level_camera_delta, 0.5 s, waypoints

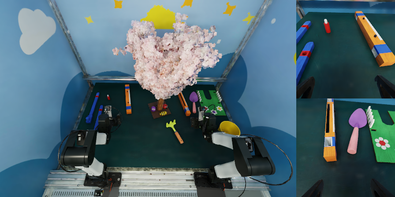R 353 810 492, -1 58 82, 100 -4 4, 75. L -246 805 511, -1 43 90, 100 -4 3, 91. Camera 870, 1 77 64, 100 -1 0

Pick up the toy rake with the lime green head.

R431495466477483496474
